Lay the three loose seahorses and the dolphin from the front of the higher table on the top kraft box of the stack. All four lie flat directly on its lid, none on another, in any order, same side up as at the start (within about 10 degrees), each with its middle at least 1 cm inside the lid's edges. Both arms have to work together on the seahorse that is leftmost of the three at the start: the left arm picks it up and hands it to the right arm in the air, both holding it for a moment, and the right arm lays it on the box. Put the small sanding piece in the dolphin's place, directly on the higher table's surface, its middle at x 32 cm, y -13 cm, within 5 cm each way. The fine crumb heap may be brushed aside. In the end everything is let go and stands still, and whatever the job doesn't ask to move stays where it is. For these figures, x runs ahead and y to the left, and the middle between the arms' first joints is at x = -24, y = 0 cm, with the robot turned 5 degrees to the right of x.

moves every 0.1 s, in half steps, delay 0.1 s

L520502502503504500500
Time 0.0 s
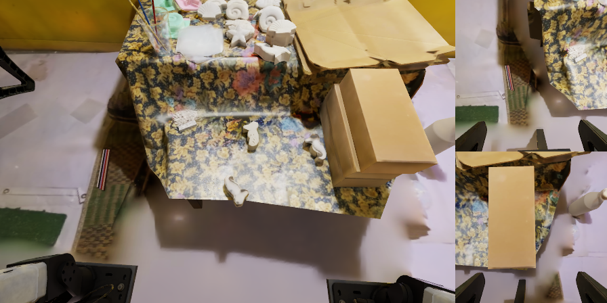C564 R592565300504589545600498494092 L415563308504588547600500492092

L540504505506510500500
L579508506510518498500
L605506506516524498500
L632506503520528494500
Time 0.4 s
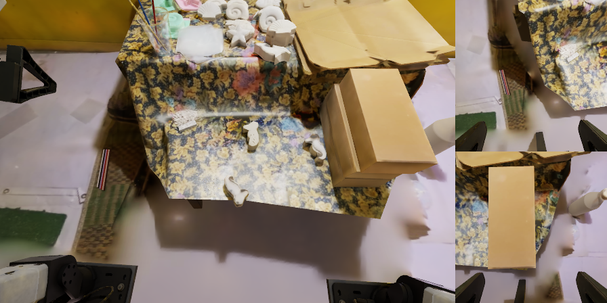C564 R592565300504589545600498494092 L424565310509587548598500481092

L644508504520528494500
L650514504518530492500
L650516507518528492500
L647516507517528491500
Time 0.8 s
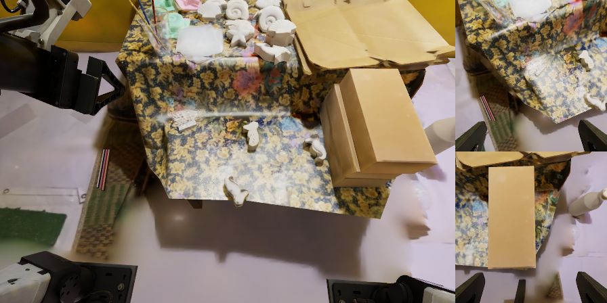C564 R592565300504589545600498494092 L451567312525580555591501458092

L649520511515530490500
L633526513511526491500
L619530508508524494500
L588522506506518497500
